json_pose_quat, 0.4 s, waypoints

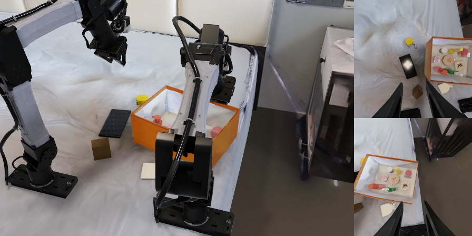R 209 -233 259, 62 -8 -78, -11 -99 1, 37. L 321 112 262, 43 -6 -90, -16 -99 0, 41. Camera -589 -366 787, 77 24 -60, 29 -96 -1
{"right": {"position": [0.209, -0.233, 0.259], "rotation": [0.024, 0.941, -0.052, 0.333], "gripper": 0.037}, "left": {"position": [0.321, 0.112, 0.262], "rotation": [0.016, 0.972, -0.077, 0.222], "gripper": 0.041}}

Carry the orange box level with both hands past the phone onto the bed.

{"right": {"position": [0.214, -0.232, 0.183], "rotation": [0.052, 0.905, -0.125, 0.402], "gripper": 0.036}, "left": {"position": [0.371, 0.022, 0.162], "rotation": [0.021, 0.972, -0.114, 0.204], "gripper": 0.040}}
